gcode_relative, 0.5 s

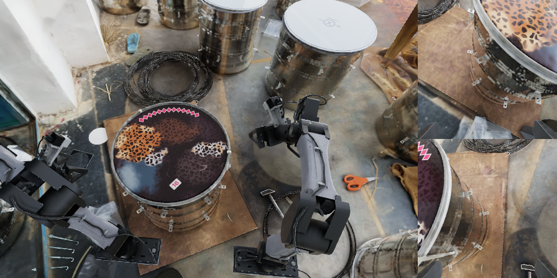R 384 -189 516, 49 50 -72, 53 -82 -21, 91. L 216 418 482, 54 -52 -66, -56 -81 19, 92. Camera -108 -26 1221, 53 2 -85, 8 -100 3

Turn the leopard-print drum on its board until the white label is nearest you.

M2
